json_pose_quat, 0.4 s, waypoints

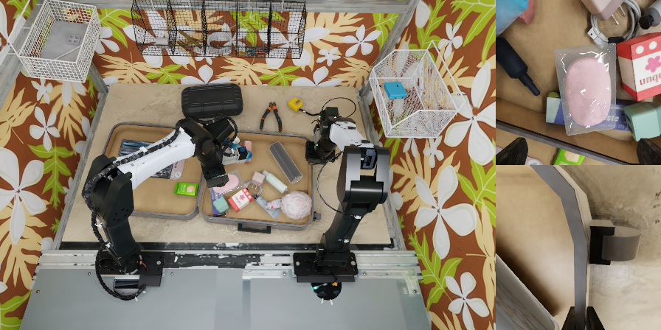R 354 -294 52, 7 15 -99, -8 -98 -15, 9. L 272 39 121, 5 -18 -98, -96 -29 1, 90. Camera -150 -43 958, 47 -2 -88, 0 -100 2
{"right": {"position": [0.354, -0.294, 0.052], "rotation": [0.075, -0.996, 0.044, -0.031], "gripper": 0.009}, "left": {"position": [0.272, 0.039, 0.121], "rotation": [0.059, 0.799, -0.594, 0.074], "gripper": 0.090}}

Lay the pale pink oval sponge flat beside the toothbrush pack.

{"right": {"rotation": [0.075, -0.996, 0.043, -0.031], "gripper": 0.005}, "left": {"position": [0.277, 0.019, 0.114], "rotation": [0.048, 0.822, -0.563, 0.070], "gripper": 0.091}}
